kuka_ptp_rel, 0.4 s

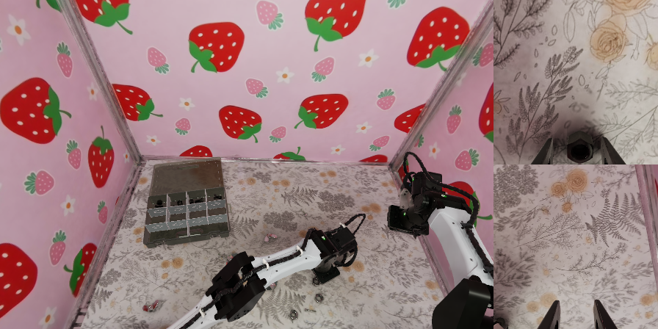R joints -13 94 81 -58 1 0, 357 -394 161, 31 -8 -95, -25 -97 0, 31. L joints -61 148 130 -58 1 3, 266 -182 14, 11 -23 -97, -90 -43 0, 43. Camera -55 53 890, 67 2 -75, 3 -100 0

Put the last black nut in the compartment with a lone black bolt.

L: PTP_REL {A1 0.01, A2 -0.06, A3 -0.07, A4 0.08, A5 0.00, A6 0.01}
L: GRIP(43.1)
